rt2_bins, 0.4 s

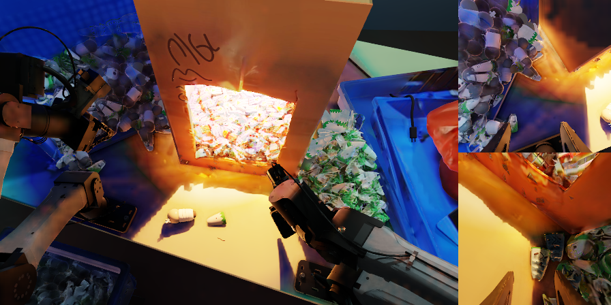R 137 -144 441, 52 30 -80, 69 -70 19, 43. L 130 289 575, 54 -19 -82, -33 -94 0, 52. Camera -131 -88 1107, 47 15 -87, 30 -95 0

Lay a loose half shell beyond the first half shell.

0 138 130 100 132 124 125 135 128 128 128 128 128 128 112
